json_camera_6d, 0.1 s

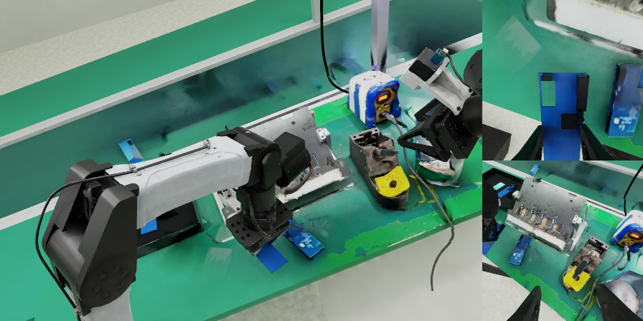R 275 -51 618, -47 9 88, 62 -67 40, 59. L 37 157 731, 7 68 73, 81 -47 36, 38. Camera 710, -23 -66 -72
{"right": {"position": [0.275, -0.051, 0.618], "rotation": [-0.628, -0.735, -0.256, 0.622, -0.672, 0.402], "gripper": 0.059}, "left": {"position": [0.037, 0.157, 0.731], "rotation": [-0.582, -0.571, 0.579, 0.810, -0.466, 0.356], "gripper": 0.038}}

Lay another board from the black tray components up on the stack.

{"right": {"position": [0.284, -0.052, 0.617], "rotation": [-0.634, -0.729, -0.260, 0.599, -0.675, 0.431], "gripper": 0.060}, "left": {"position": [0.043, 0.144, 0.729], "rotation": [-0.604, -0.579, 0.548, 0.794, -0.500, 0.347], "gripper": 0.027}}
